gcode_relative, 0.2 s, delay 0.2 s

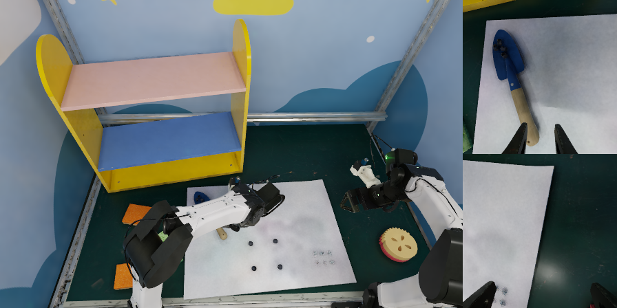R 293 -323 118, 27 25 -93, 26 -95 -18, 91. L 278 75 77, 42 24 -88, 13 -97 -21, 29. Camera -123 97 875, 64 -3 -77, -3 -100 2

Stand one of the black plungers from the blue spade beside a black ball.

T1 G91 G1 X0.0 Y0.0 Z0.0 A0.0 B0.0 C0.0 S92.2
T2 G91 G1 X12.0 Y17.7 Z-0.1 A-0.7 B-5.1 C10.4 S31.1
